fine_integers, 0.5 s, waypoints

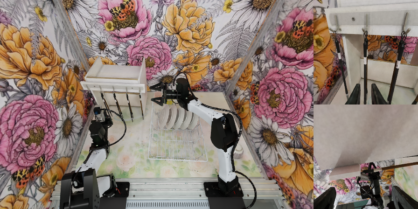R 452 83 296, 13 99 -8, -13 -7 -99, 87. L 363 372 245, 98 20 3, 20 -98 -1, 17. Camera -128 59 873, 65 0 -76, 0 -100 0
45180,8305,29613,-16414,2039,-76,8696,36339,37205,24461,-20804,-2007,-21350,1725

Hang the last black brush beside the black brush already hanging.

44897,6651,32813,-15859,1282,-964,8650,35758,37092,24088,-20970,-2059,-21186,1742
